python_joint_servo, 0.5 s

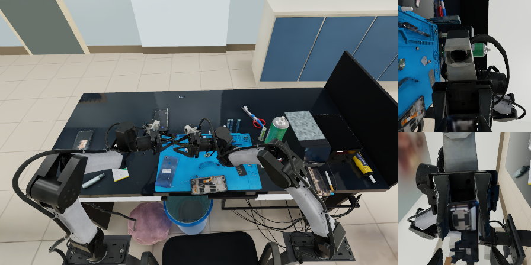R joints 44 142 93 62 -53 102, 343 118 170, -13 98 13, -4 13 -99, 42. L joints -17 103 50 38 56 -76, 375 135 173, 27 -95 -14, -1 -14 99, 25. Camera -126 17 821, 64 1 -77, -1 -100 -2
right.servo_j([0.772, 2.485, 1.623, 1.074, -0.920, 1.774])
right.gripper.move(0.042)
left.servo_j([-0.299, 1.793, 0.871, 0.672, 0.985, -1.321])
left.gripper.move(0.025)

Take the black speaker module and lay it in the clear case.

right.servo_j([0.728, 2.440, 1.508, 1.143, -0.965, 1.772])
left.servo_j([-0.105, 1.673, 0.832, 0.433, 1.163, -1.134])
left.gripper.move(0.022)
